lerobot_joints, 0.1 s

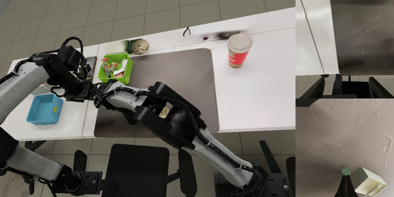R joints 58 135 108 -69 12 23, 259 30 21, 13 -20 -97, 56 -79 24, 1. L joints -13 99 80 -71 0 -9, 302 240 121, -1 0 -100, -6 -100 0, 69. Camera -27 -189 717, 44 27 -86, 4 -96 -28
{"right_j1.pos": 57.6, "right_j2.pos": 134.9, "right_j3.pos": 108.0, "right_j4.pos": -69.1, "right_j5.pos": 12.3, "right_j6.pos": 23.1, "right_grip.pos": 1, "left_j1.pos": -13.2, "left_j2.pos": 99.1, "left_j3.pos": 79.6, "left_j4.pos": -71.2, "left_j5.pos": 0.0, "left_j6.pos": -9.4, "left_grip.pos": 74}

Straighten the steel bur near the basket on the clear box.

{"right_j1.pos": 58.1, "right_j2.pos": 133.9, "right_j3.pos": 110.6, "right_j4.pos": -73.2, "right_j5.pos": 12.4, "right_j6.pos": 23.3, "right_grip.pos": 0, "left_j1.pos": -13.2, "left_j2.pos": 99.1, "left_j3.pos": 79.6, "left_j4.pos": -71.2, "left_j5.pos": 0.0, "left_j6.pos": -9.4, "left_grip.pos": 75}
